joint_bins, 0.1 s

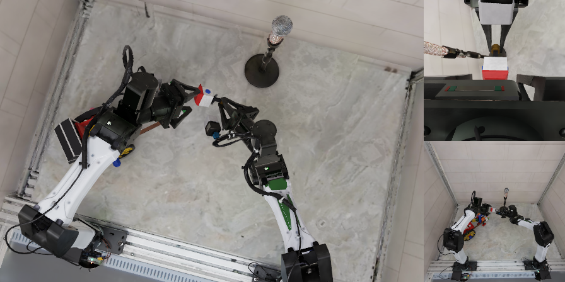R joints 27 109 72 18 -21 -57, 467 8 203, 61 73 -31, -64 23 -73, 17. L joints -17 100 89 -31 26 -90, 441 91 251, 50 -62 -60, -64 20 -74, 60. Camera 236 -15 1139, 13 3 -99, 24 -97 0

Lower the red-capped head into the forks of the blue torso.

128 128 128 128 128 128 4 128 128 128 128 128 128 172
